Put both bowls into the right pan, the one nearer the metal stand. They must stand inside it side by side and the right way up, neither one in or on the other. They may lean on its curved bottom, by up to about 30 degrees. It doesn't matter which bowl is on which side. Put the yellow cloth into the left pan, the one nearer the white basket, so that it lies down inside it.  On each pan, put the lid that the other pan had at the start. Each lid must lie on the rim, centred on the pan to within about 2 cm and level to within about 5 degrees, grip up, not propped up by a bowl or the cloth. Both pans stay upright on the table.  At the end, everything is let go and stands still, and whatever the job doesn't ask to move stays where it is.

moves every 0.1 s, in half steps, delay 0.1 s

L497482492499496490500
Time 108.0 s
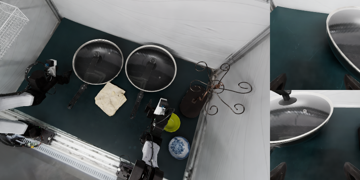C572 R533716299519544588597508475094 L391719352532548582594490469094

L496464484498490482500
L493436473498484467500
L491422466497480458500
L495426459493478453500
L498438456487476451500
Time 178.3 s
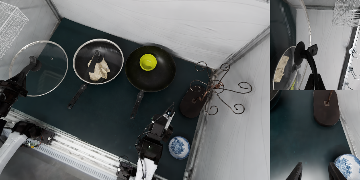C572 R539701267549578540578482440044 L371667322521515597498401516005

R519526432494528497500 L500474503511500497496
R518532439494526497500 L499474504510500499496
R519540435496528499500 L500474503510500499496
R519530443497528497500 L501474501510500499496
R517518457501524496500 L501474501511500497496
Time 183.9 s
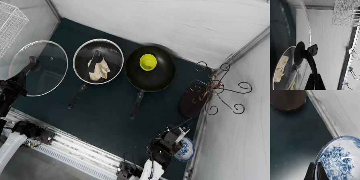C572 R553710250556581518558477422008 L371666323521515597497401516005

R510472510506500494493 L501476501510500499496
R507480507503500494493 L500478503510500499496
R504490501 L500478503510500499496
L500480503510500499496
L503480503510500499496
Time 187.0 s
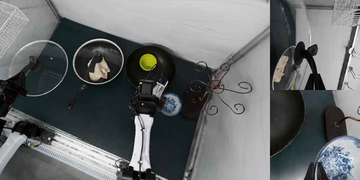C572 R534696301555576534577469444008 L371666323521515597498401516005

R478506582491486494494 L500478503510500499496
R479510561493488496494 L500478503510500499496
R478514560490488496494 L501478501510500499496
R479514561490488496494 L500478503510500499496
R477510581490486496494 L500478503510500499496
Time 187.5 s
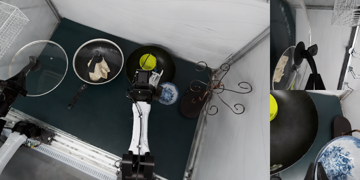C572 R531695315554576537580467450008 L371666323521515597498401516005

R479514561490488496494 L500478503510500499496
R478516557487488496494 L501478501510500499496
R476518558487486496494 L501478501510500499496
R474516575487484496494 L500478503510500499496
R476522558489488497494 L499478504510500499496
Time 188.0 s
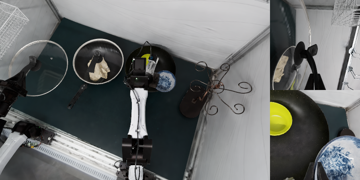C572 R527693330553575541583465457008 L371666323521515597498401516005

R476540553484488499494 L500478503510500499496
R475556551482488499494 L501478501510500499496
R474564564480488500494 L500478503510500499496
R475588545477492503494 L500478503510500499496
R479608519475496506494 L500478503510500499496
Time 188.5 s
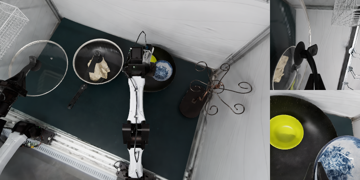C572 R524696345552575542585462463008 L371666323521515597498401516005

R484622496470500507494 L501478501510500499496
R487596493479502507494 L501478501510500499496
R489592497482504507494 L500478503508500497496
R489584494486504509494 L500478503510500496496
R489584497487506510494 L500478503510500496496
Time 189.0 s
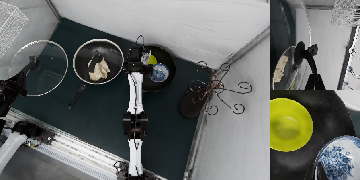C572 R523711346551580533585458469008 L371666323521515597498401515005

R489572494489504509494 L501478501508500497496
R490570496490504507494 L500478503508500497496
R491564494490504507494 L500478503510500496496
R491562494493504507494 L500478503510500496496
R490558496493504507494 L500478503508500497496
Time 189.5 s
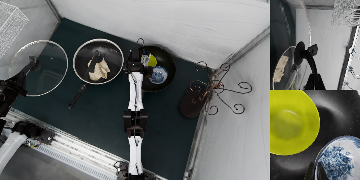C572 R523719346550582529586459469008 L371666323521515597498401515005

R491556494493504507494 L500478503508500497496
R491558494492504506494 L500478503510500499496
R491560494492504506494 L500478503511500497496
R491560494493504507494 L500478503511498497496
R493554496494504506494 L500478503511498497496
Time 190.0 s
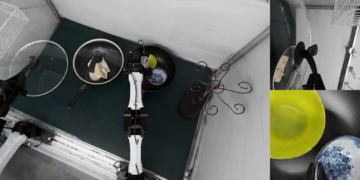C572 R523723346550583527586459469008 L371666323521515597498401516005

R491546497494504506494 L501478501511500497496
R491546494494504506522 L499478501511498497496
R493544493494502506522 L500478503511500497496
R491540492494502506516 L500478503511500497496
R493540490493502504500 L500478503508498497496
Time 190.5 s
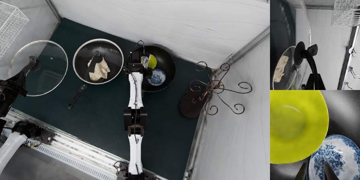C572 R522725347549583527586459469028 L371666323521515597498401515005

R493540487492502506500 L503478503508500497496
R494540486492502506500 L500478503510500499496
R493538487492502506500 L500478503510500499496
R493532490493502504500 L500478503510500499496
R494520494 L503478503510502499496
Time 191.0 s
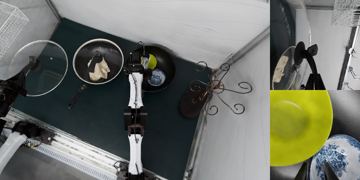C572 R522728346549584525586460468028 L371666323521515597498401515005

R496506496 L500478503510500499496
R497496500 L503478503510500499496
R497494500 L503478503510502499496
R499494499 L500478503510500499496
R499492501 L500478503510500499496
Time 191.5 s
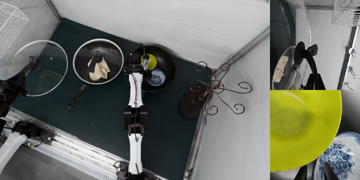C572 R522731345548585523586460468028 L371666323521515597498401515005

R499492501 L501478501510500499496
R499492501 L501478501510500499496
R500492503 L500478503510500499496
R500492503 L500478503510500499496
R500492503 L500478503510500499496
R500492503 L501478501510500499496
R501492504 L500478503510500499496
R501494504 L500478503508500497496
R501494504 L500478503510500496496
R501496501 L503478503510500496496
L501478501510500496496
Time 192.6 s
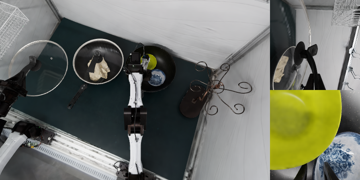C572 R521730345548585524586460469028 L371666323521515597498401516005

L500478503510500496496
R493472496 L530478507510504496496
R484448490 L561480509510510499496
R484448493 L555476509511510497496
R483438489 L558466518514508494496
R486432483 L550458526513502493496
R488422477 L557446533515500493496
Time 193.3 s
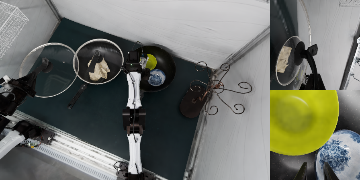C572 R519726344547585523587460470028 L383669323531519593504402519005

R493426485 L545438525518500490496
R498422473 L548420525521504487496
R505422460 L551402528524502484496
R509422445 L563394536524504484496
R508436460 L547402529524502484496
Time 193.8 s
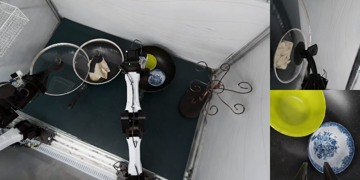C572 R517717340547585523587460470028 L395671327537524590510403522005

R514440457 L554412522521504484496
R519446449 L561422521520506486496
R523444433 L577428525517508489496
R517446452 L561432518517506489496
R522446452513500501500 L561432515518504487496
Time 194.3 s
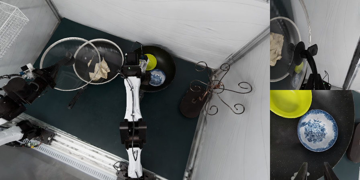C572 R518705329547585522587460470028 L411666332544522587511403519005

R526458442516498504500 L562428516518504484496
R530464423516498507500 L577428522518504484496
R525462452517498506500 L560428516518502484496
R521466462526496508500 L561430515518502484496
R518482456528494511500 L562430516517502483496
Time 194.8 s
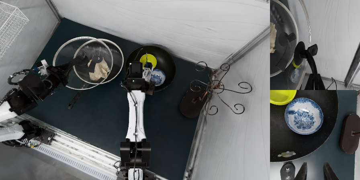C572 R521697316545585528587464467028 L425666333551523583514403518005

R521496433527494515500 L575432521515502484496
R518486459526496511500 L560434516515502484496
R517480469531494511500 L561434512515504484496
R512486467533492512500 L565434514515504484496
R516498443530492515500 L581434518515506484496
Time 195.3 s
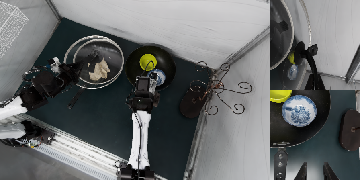C572 R524696303539583539590475464028 L439666335555522580515403517005

R515490462527494512500 L565436514514504483496
R512484470531492511500 L567438509513504484496
R510490467531490511500 L568440511513504484496
R512498448530490512500 L584440515513504484496
R510492465524492510500 L565444511513504484496
